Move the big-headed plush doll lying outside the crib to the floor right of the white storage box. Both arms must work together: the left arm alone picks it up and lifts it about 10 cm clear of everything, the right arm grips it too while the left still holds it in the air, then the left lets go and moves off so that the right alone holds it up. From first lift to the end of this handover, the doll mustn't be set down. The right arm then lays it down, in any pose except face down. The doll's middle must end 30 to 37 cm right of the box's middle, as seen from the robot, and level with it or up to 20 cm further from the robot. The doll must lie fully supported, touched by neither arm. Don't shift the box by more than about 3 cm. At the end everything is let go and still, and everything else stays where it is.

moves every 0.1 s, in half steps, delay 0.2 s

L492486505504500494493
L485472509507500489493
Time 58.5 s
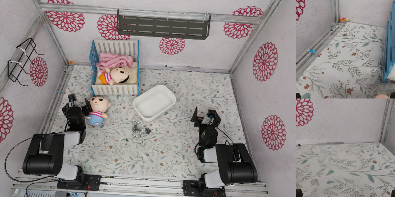C559 R581713360521505598598498479092 L406721376467530590594503534093

L477456520509504477490
L470436528514508467493
L478440532507516459490
L494464524499524454493
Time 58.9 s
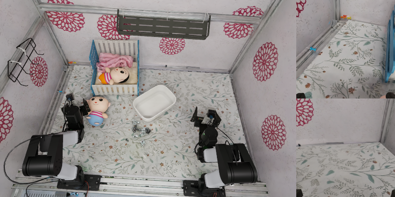C559 R581713360521505598598498479092 L402718378469531590594496534080

L511496513485532453489
L520512505479534451493
L528518494475534452490
L533518490475534452493
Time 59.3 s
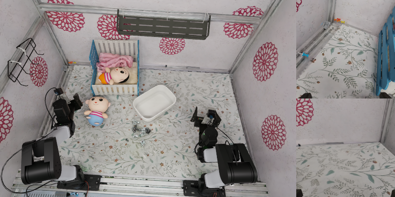C559 R581713360521505598598498479092 L398716381484540590594478526067

L535520482475532452491
L536524476473532452495
L536526472471530452500
L536528468471530450500
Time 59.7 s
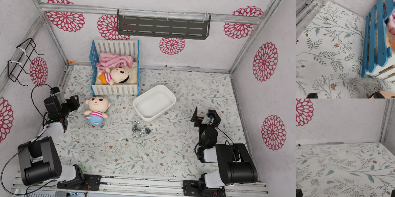C559 R581713360521505598598498479092 L401718379506551586590460517056

L538522463471528450500
L537518457472528448500
L537512453472526448500
L537508451474526448500
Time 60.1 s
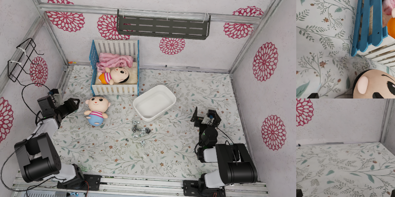C559 R581713360521505598598498479092 L404723375528560575581443515056

L537504451477524449500
L535500452479524451500
L530496462486518463500
L524494466488516469500
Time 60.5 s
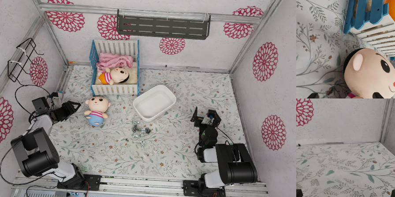C559 R581713360521505598598498479092 L407726368548560564567428517056

L520492469490514473500
L514490473492512474500
L512492475493510478500
L512492475495510480500
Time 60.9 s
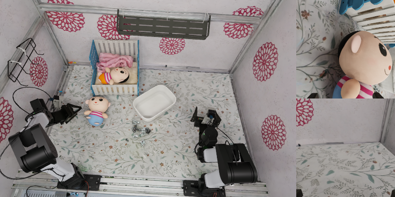C559 R581713360521505598598498479092 L409727364558558557560422519056

L511492479495510482500
L507492482497508484500
L507492484497508486500
L507490486499506488500
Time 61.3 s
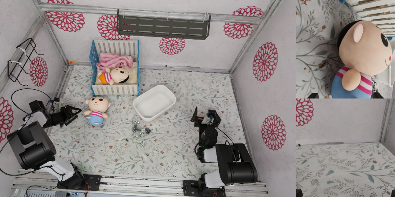C559 R581713360521505598598498479092 L409727361564557552556420520056

L505488492499504488500
L506488496501502490500
L504486498501500490500
L504488500501500492500
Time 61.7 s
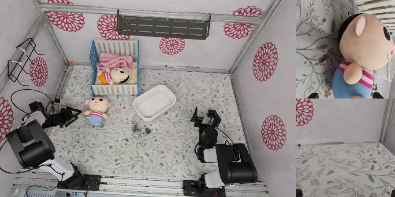C559 R581713360521505598598498479092 L410728360566557550555419519056

L504488500501500492500
L502488500501500492500
L504488500501500492500
L504488500501500492500
L504488500501500492500
L502488500501500492500
L502488500501500492500
L502488498501500492500
L502490500502500494500
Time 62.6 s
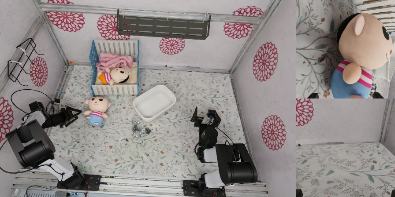C559 R581713360521505598598498479092 L410728360566556550554418519056

L502490500502500494500
L502490500
L502490500
L500490500
L500490500
L500490500
L500490500
L500490500
L500492500
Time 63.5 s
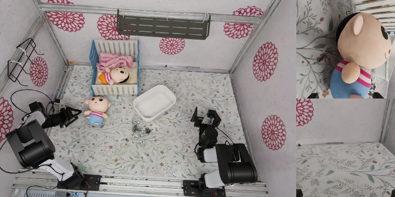C559 R581713360521505598598498479092 L410727360567555550554418519056

L502494500
L502494500
L500496500
L500496500
L502496500
L500496500
L502496500
L502496500
L502496500
L502496498
L514504507
L525512514
L535522520
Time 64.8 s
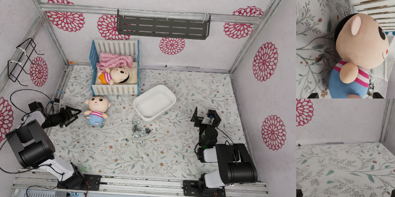C559 R581713360521505598598498479092 L410727360567554551553417518056

L541528519
L535528520500496496500
L521522519
L515518517
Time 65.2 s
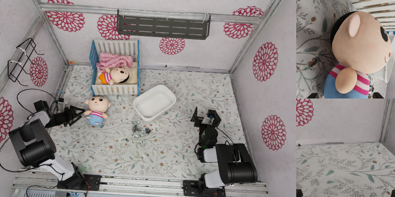C559 R581713360521505598598498479092 L416729362568554550552417518056

L513516517
L517516515
L519520511
L513518507
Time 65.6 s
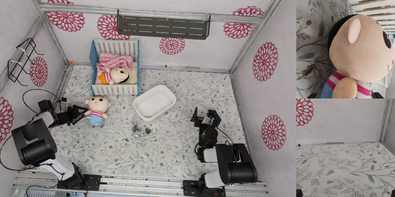C559 R581713360521505598598498479092 L418731365568552551551416518056

L510518505
L510518505
L510518503
L508516501
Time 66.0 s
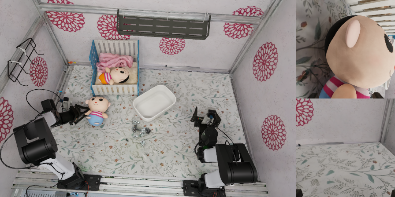C559 R581713360521505598598498479092 L420732366568552552550416518056

L502514500
L502514500
L502514498
L502514498
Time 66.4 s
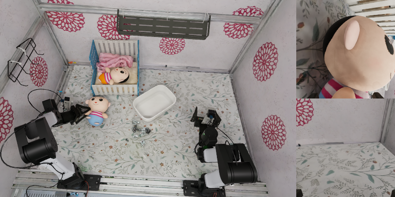C559 R581713360521505598598498479092 L420732367568551552550415518056

L502514498
L502514498
L502514498
L502514498
L502514498
L502514498
L502510498
L500506500
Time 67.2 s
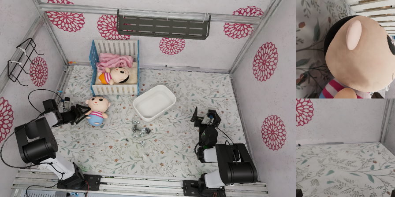C559 R581713360521505598598498479092 L421733366568552552551416519056

hold
hold
hold
L500502498498500502460
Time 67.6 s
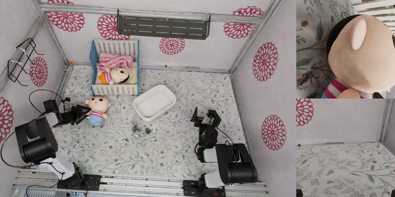C559 R581713360521505598598498479092 L421734366568553552551416519056

L500502498498500502460
L500500498500500500463
L500500498500500500477
L500500498500500500479
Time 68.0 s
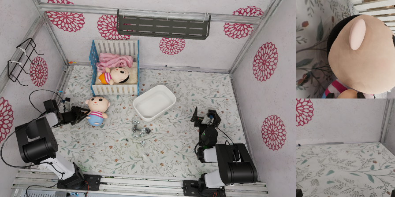C559 R581713360521505598598498479092 L421734366567553552551416519022

L500500498500500500480
L500500498500500500481
L500500498500500500481
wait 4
R492496503500496496494 L506488502
R486492503497492490494 L512476503498500502490
R472482506497484482491 L524452506
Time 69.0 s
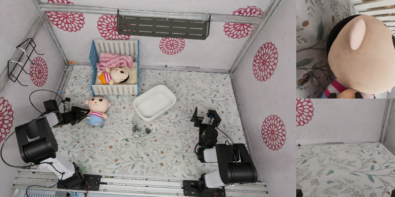C559 R581713360521505598598498479090 L421734366567553552551416519020

R460472509496476474494 L535428508
R453468511496472470491 L543410509500500504490
R447470514496470466494 L545398511
R451476513494472468500 L539408511502498504490
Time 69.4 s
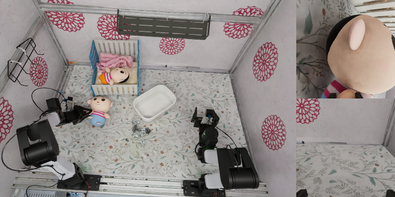C559 R577711360514505599598489487079 L426729366567555549553418521020

R451480511494474468493 L542412505
R453478509496474470493 L546416499498498502490
R453476509496474470500 L550414497
R452474507498474470494 L556410494
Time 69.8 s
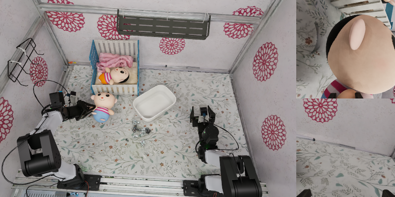C559 R571708361502506600597475499070 L434718366567557548555419520020

R450472505498472468494 L558410492
R450474505498472470500 L557416490
R450474503500472470494 L561418490506496500490
R448474501500474470494 L561420490508496499490
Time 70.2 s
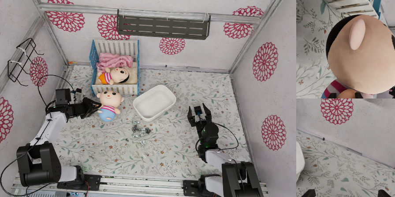C559 R565705362491508599592462511065 L445709363567558546556419520020

R450474501500474470500 L563422490508496497490
R450470499502474470495 L566422492510496497490
R452470499502474468495 L568424494512496495490
R452472495502474470500 L568426495512496495490
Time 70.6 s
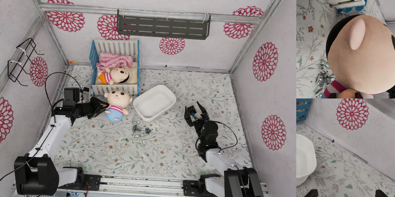C559 R558702361481510598583449522058 L456702359568559544556420519020

R449470493502472468500 L570422497514496493490
R447470491502470468500 L572416503517496491490
R451472491502472470500 L561418508519496489490
R447472487504470468500 L557414508521496489490
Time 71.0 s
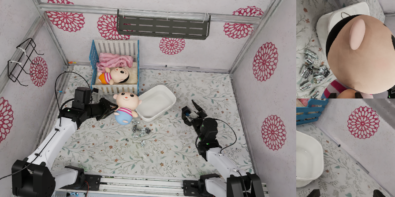C559 R552699361470513595572438531056 L468699354570560540557420520020

R443472484504468464500 L557412508521498489490
R434466478505464462500 L553408509523498488490
R434460476505462460500 L549408509521500487490
R434464470505460460500 L531418512519498489490
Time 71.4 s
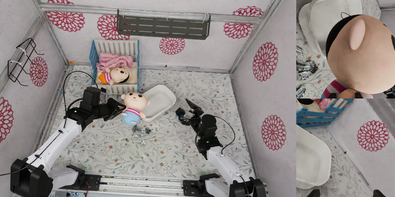C559 R544696359459518590555427540056 L478694351572558539556419517020

R436468468505460458500 L523426515517498489490
R437474462505458460500 L515438515517498491490
R437476458505458460500 L509448513516498493490
R441474454507458459500 L507452514514496493490
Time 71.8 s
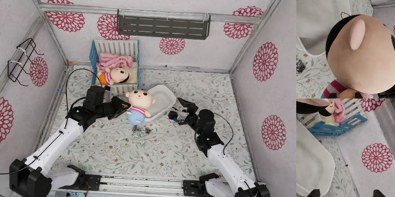C559 R534690355447524581532417546056 L482689351573555540554417515020

R441472452507458459500 L507452514514498493490
R445472450509458461500 L507452514514498493490
R446474447507458461500 L507452514514498493490
R463486458504468472500 L507452514514498493490
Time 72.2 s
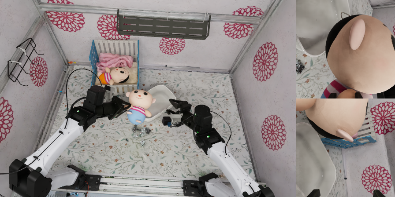C559 R525686350437532571507411546056 L482689351573555540554417515020

R467490462504472474500 L507454514514498493490
R472496464502474476500 L507454514514498493490
R470492468503474480500 L507454514514498493490
R474486472503476482500 L507454514514498493490
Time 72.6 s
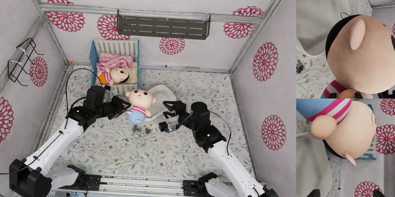C559 R520684344432539562488410542056 L482689351573555540554417515020

R478488473503480486500 L507454512514498493490
R478490473501480486500 L507458512514500493490
R482490477501484490500 L505470508510500495490
R485488479501484492500 L502478506508500495490
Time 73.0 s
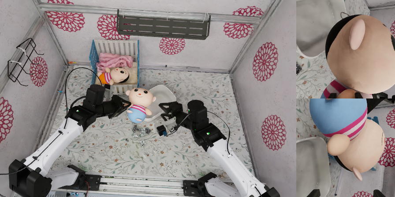C559 R517682341430543557477411539056 L482686352573553542553416513020

R485488479501486492500 L502478506508500495490
R485488481501486492500 L502478506508500495490
R485486483502486494500 L502478506508500495490
R489488485502488494500 L502478506508500495490
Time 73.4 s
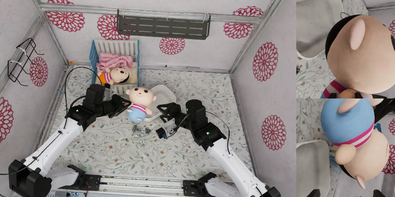C559 R515682339429546553471412537056 L482686352573553542553416513020

R491490487500490496500 L502478506508500495490
R491490487500492498500 L502480504508500497490
R491490491500494500500 L502484502506500498490
R491488491 L500488500
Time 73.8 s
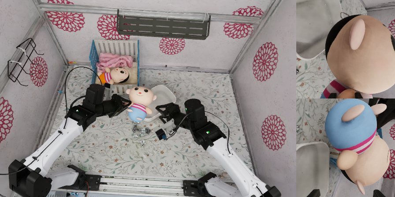C559 R515682338429547552467412535056 L483685353574552543552416512020

R493488492 L500492500
R493488492 L500494498
R493488492 L500492498
R493488492 L500494498
R493488492 L500494498
R496488494 L500494498
R496490494 L498494498
R498492496 L498494498
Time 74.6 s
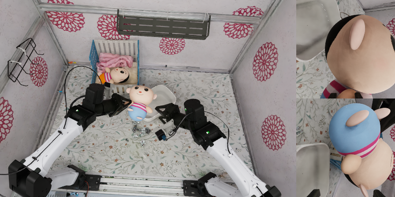C559 R514681338428548551467412535056 L483684353574551544552415511019

R498496496 L500494498
R498496496 L500494498
R498496496 L498494498
R498494496 L498494498
R498494498 L498494498
R498494498 L498494498
R498494498 L498494498
R498494498 L498494498
R498494498
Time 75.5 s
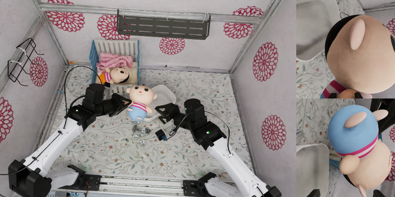C559 R514681337428547550467412535056 L483684353574551544552415511019

R498496498
R498496498
R498496498
R498496498
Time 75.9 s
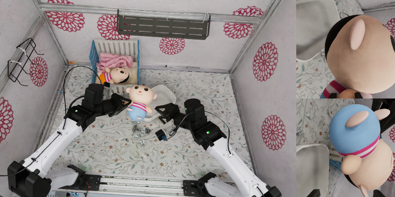C559 R514681337428547550467412535056 L483683353574550544552415510019

R488500505498496504500
R479504509499496508500
R463510518499494512500
R455510523501494514500
R463512520501496514500
R469514518501498512500
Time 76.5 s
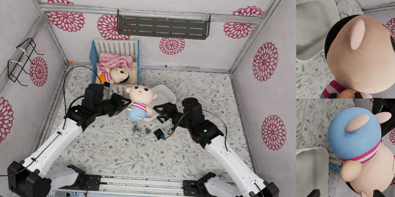C559 R510682339425546548468412534056 L483683353574550544552415510019

R473510516501498510500
R473508516501498508500
R479510513499500508500
R481508511498500506500
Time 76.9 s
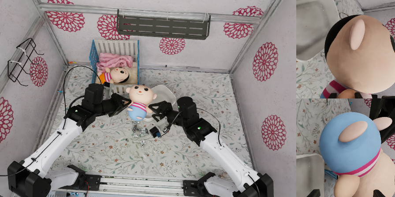C559 R505684342423543547470411534056 L483683353574550544552415510019

R483508509500500506500
R483510509
R487510509
R489510509
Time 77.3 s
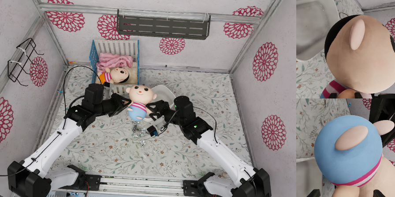C559 R503685343422542546471410533056 L483683353574550544552415510019

R489510511
R493510509498504502460
R497508508498504502460
R500506506498504502462
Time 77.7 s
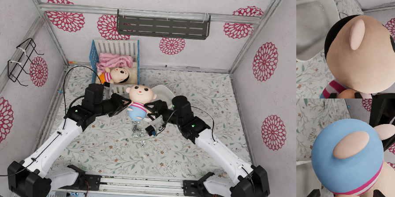C559 R501686344421542545471410533038 L482683353574551544552415510019

R498504504498502502476 L504504498
R498504504498502502478 L504504498
R498504504498502502479 L504504498
R498504504498502502479 L504504498
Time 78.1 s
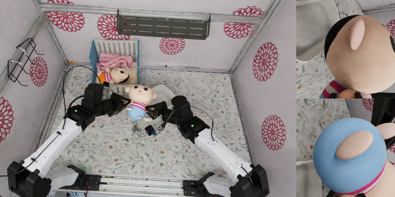C559 R501686344422542546472410533022 L482683353574550545552415511019

R498504504 L504504498
R498504504 L504504498
R498504504 L504504498
R498504504 L504502498
R498504502 L504502498
R498504502 L504502498
L504502498
L506502496
